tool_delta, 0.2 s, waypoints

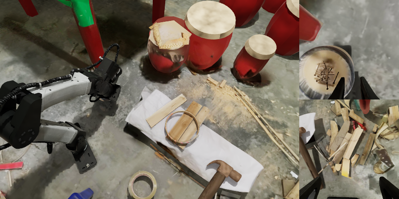R 290 485 -241, 40 87 27, 54 1 -84, 94. L -170 756 409, 8 94 33, 95 2 -30, 25. Camera 797, -1 89 45, 100 1 0

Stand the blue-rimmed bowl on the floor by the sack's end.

R500500500 L502500504497501500499
